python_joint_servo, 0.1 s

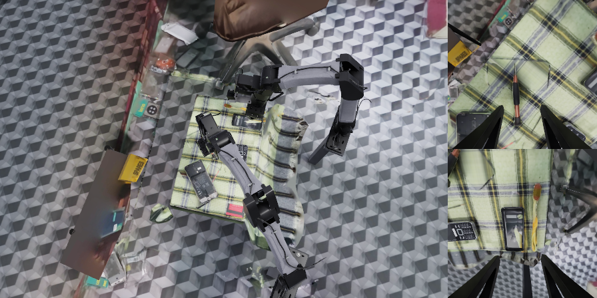R joints 15 104 82 -59 0 4, 357 -209 96, 13 4 -99, 19 -98 -2, 68. L joints -36 145 133 -57 1 0, 462 -35 49, 28 -22 -93, -61 -80 0, 60. Camera 249 327 1296, 12 -27 -95, -92 -40 0
right.servo_j([0.268, 1.821, 1.436, -1.033, 0.008, 0.072])
right.gripper.move(0.068)
left.servo_j([-0.637, 2.529, 2.325, -0.988, 0.014, -0.001])
left.gripper.move(0.060)

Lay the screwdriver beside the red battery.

left.servo_j([-0.624, 2.529, 2.304, -0.956, 0.007, -0.012])
